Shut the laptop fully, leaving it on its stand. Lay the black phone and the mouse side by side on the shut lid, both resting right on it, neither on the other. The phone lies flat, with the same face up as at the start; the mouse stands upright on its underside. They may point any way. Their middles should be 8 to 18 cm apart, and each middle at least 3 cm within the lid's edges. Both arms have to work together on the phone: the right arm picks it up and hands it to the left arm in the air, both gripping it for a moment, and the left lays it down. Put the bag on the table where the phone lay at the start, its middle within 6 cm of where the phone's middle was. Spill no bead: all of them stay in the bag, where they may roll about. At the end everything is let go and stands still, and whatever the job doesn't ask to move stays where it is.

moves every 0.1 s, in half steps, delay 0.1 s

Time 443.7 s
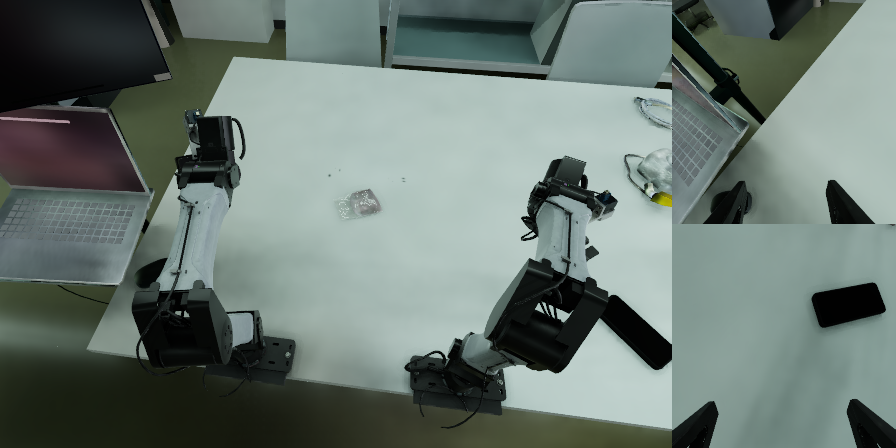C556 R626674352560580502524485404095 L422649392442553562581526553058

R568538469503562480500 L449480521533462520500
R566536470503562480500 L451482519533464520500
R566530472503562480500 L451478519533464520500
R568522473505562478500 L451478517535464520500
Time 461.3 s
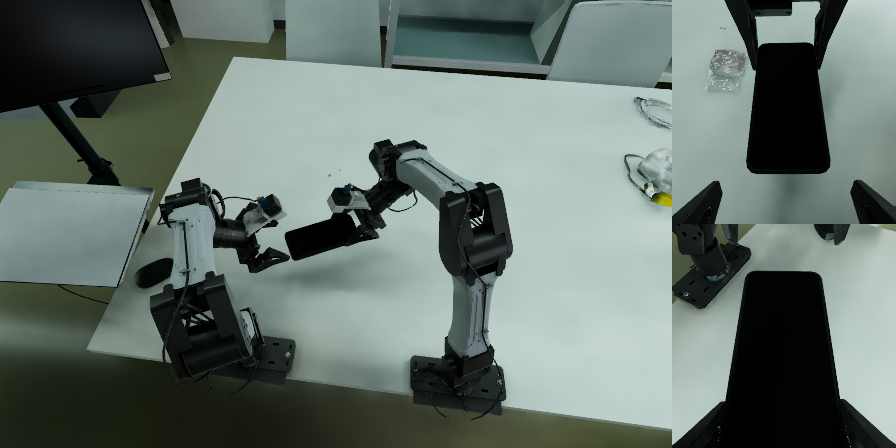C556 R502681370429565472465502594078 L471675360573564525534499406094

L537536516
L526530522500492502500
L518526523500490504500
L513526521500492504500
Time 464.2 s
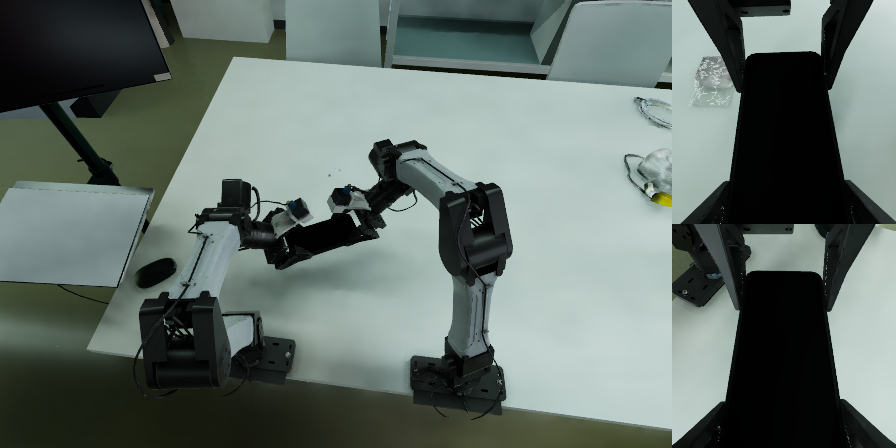C556 R502682370429565472464501593078 L483682363573563526534500406078

L496504496
R500500500498502500517 L496504498
R500500500498502500517 L498504498
R500498500498502500516
L506488504504502494490
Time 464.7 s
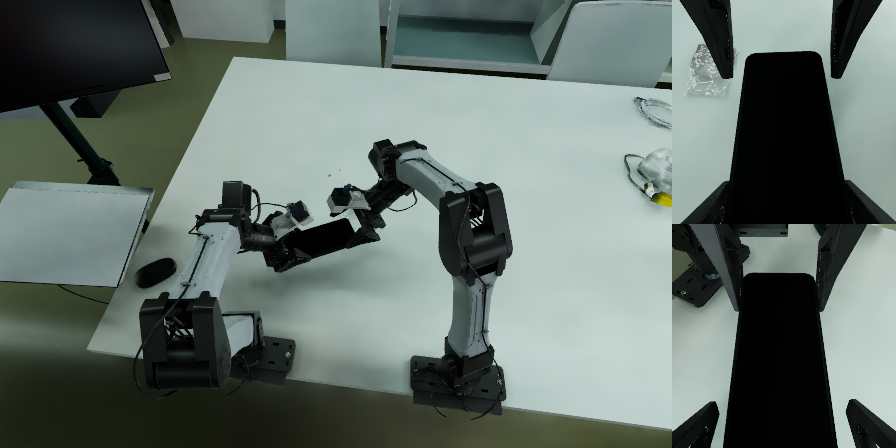C556 R502682370429565472465502594093 L481685362570567525535498407078

L509478511509504491490
L511478511509504491490
L511478511509504491490
L511478511509504491490
R504490500 L490474503508498493490
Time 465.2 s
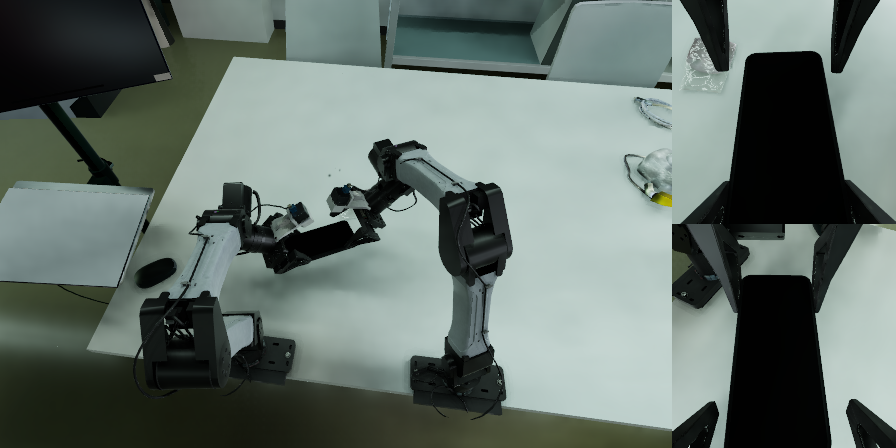C556 R502682370429565472465502594094 L481685362570567524536497407078

R510480501 L468470496506492496490
R519466509502498498500 L441464492506480498490
R527458518 L429462487504472500490
R538482528501502488500 L425462493500462502490
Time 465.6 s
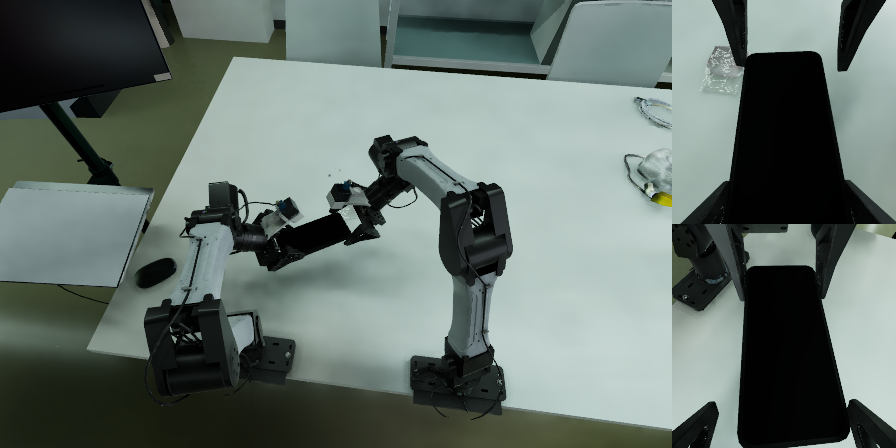C556 R502679371429564473465501594094 L477681363571564530540498408078

R542512533501502482500 L430462497498456502490
R539542540500502476500 L440466498494456500490
R537560546502502472500 L440468500492452499490
R537566550504502472500 L438470504492448499490
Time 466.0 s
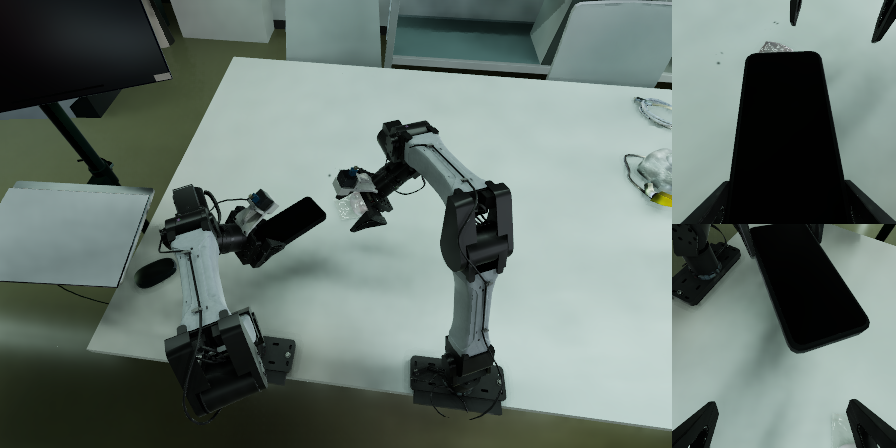C556 R506674377430568477467497594094 L464673364560562550563502422078

R537564552506502472500 L434472508490444499490
R538560556508502471500 L430472509490444501490
R538562558508502471500 L425472513490442501490
R538562558508504471500 L421472515492440503490
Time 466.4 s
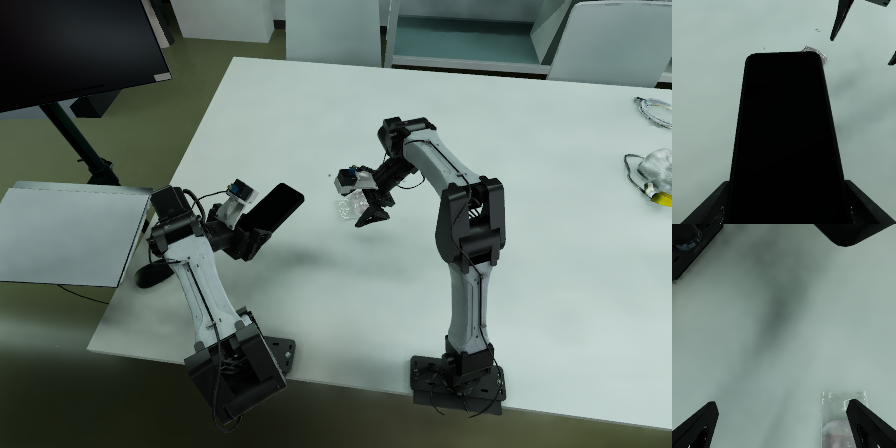C556 R509679384437575481468497595094 L455668366547562563580499441078

R538564558508504471500 L419474515494438502490
R540564560508504471500 L415472518496436504490
R540562564510504471500 L409470518496434506490
R540564564510504471500 L405470520499434508490
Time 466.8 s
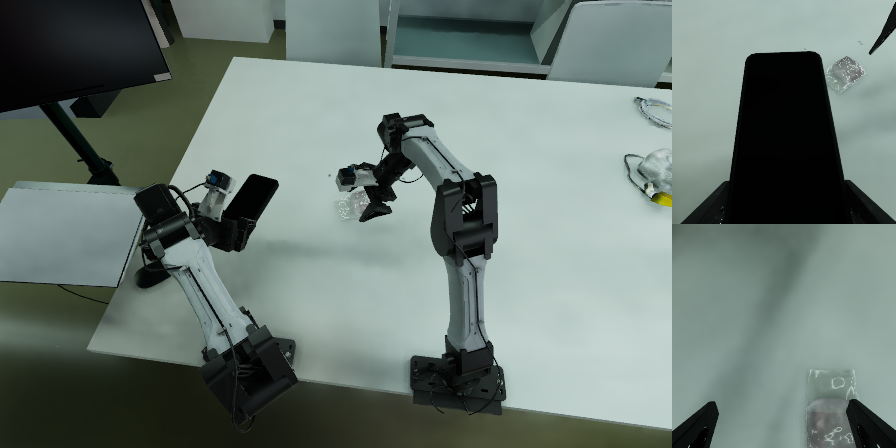C556 R513684391444582486469495595094 L445664367530563572593496464078

R540564562508506471500 L401470520499432508490
R540564562508506471500 L397472521501432508490
R540564564508506471500 L393470519503430510490
R542564563508506471500 L389468519503430510490
